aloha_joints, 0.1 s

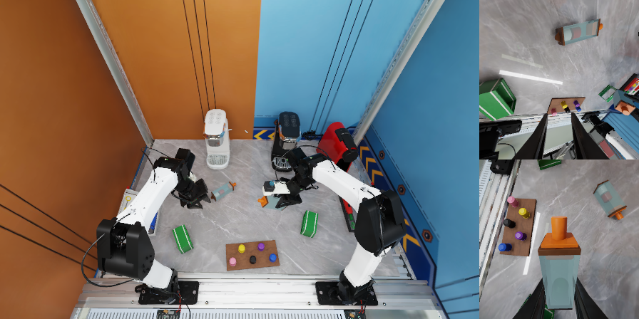R joints 24 103 84 -64 -32 -74, 289 -83 131, -13 52 -85, 98 18 -3, 36. L joints -10 87 75 -72 22 -34, 268 195 158, 2 -38 -92, 38 -85 36, 34. Camera -123 59 877, 64 1 -76, 1 -100 0
[-0.178, 1.517, 1.318, -1.255, 0.381, -0.596, 0.36, 0.411, 1.803, 1.462, -1.110, -0.558, -1.297, 0.38]

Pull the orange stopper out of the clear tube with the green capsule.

[-0.286, 1.476, 1.359, -1.209, 0.431, -0.815, 0.35, 0.384, 1.786, 1.450, -1.111, -0.643, -1.346, 0.00]
